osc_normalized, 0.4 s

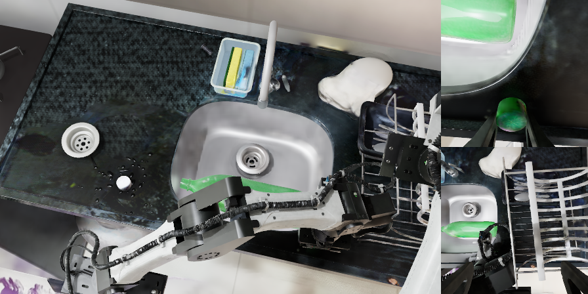R 269 -274 316, 46 0 -89, -1 -100 0, 94. L 181 -172 25, -1 2 -100, 7 -100 -2, 31. Camera -94 -20 1029, 40 9 -91, 22 -98 0

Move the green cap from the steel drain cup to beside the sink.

[0.000, 0.000, 0.000, 0.000, 0.000, 0.000, -1.00, -0.008, -0.005, -0.040, 0.008, 0.002, -0.001, 1.00]
